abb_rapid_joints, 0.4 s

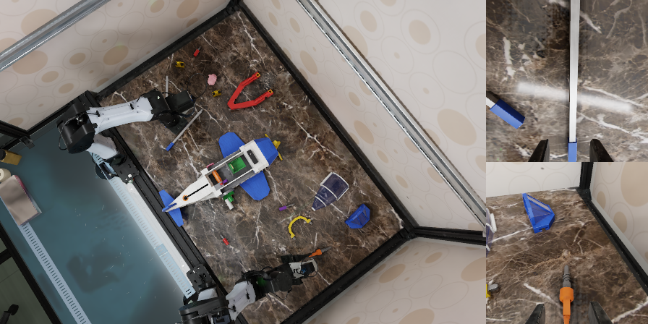R joints -18 86 20 44 -3 -3, 359 -420 103, 88 -25 -40, -27 -96 0, 33. L joints -9 88 56 -55 3 -23, 258 257 76, 2 -6 -100, 24 -97 7, 31. Camera 262 -157 1346, 9 12 -99, 81 -59 0
T_ROB_R: MoveAbsJ [-18.2,85.9,19.8,43.6,-2.6,-3.2], vmax, fine, tool0;
T_ROB_R: g_MoveTo 33.4;
T_ROB_L: MoveAbsJ [-9.0,88.2,55.8,-55.3,3.2,-23.0], vmax, fine, tool0;
T_ROB_L: g_MoveTo 30.7;

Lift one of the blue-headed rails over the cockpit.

T_ROB_R: g_MoveTo 33.9;
T_ROB_L: MoveAbsJ [-9.6,89.5,54.3,-53.6,4.0,-24.4], vmax, fine, tool0;
T_ROB_L: g_MoveTo 31.0;
